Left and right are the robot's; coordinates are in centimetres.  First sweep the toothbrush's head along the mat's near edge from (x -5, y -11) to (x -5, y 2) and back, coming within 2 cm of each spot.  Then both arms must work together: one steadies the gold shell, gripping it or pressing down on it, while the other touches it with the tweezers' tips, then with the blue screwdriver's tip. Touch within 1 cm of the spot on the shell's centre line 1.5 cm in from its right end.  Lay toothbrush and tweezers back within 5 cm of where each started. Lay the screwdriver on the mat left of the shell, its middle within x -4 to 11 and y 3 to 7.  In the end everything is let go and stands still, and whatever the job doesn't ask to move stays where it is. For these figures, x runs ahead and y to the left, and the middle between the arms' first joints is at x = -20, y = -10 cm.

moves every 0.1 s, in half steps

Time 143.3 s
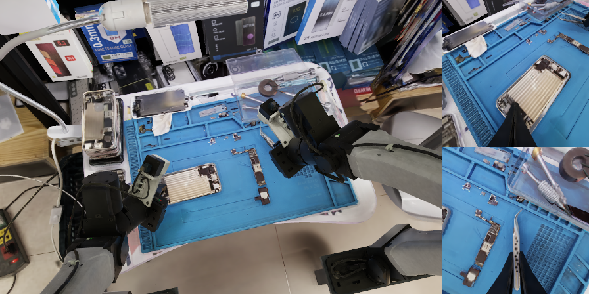C568 R531690324473590533577500563010 L469692305539567563586497449000

L499512486492500500500
L499514486492500500500
L499514486492500500500
L499514486492500500500
R500510498 L499514486492500500500
R498520498 L499512486492500500500
R498526498 L499514486492500500500
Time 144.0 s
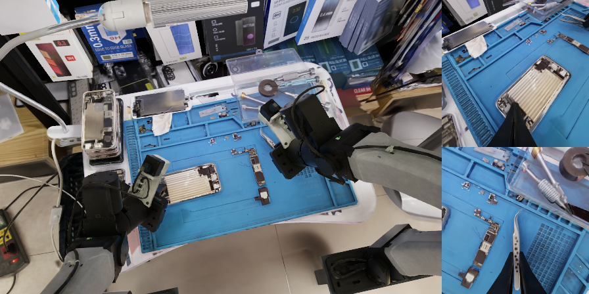C568 R531691324472590534577500563010 L469692305539567563586497449000

R498528500 L499512486492500500500
R498528500 L499512486492500500500
R498526498 L499512486492500500500
R498518498496500498517 L499514486492500500500
R498514498496500498517 L499514486492500500500
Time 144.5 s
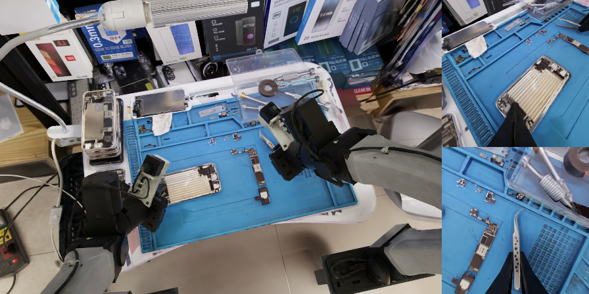C568 R531693324472590534577500563018 L469692305539567563586497449000

R498514498496500498514 L499514486492500500500
R500514498 L499512486492500500500
R500514496 L499512486492500500500
R500510496 L499512486492500500500
R496488502502500504500 L499512486492500500500
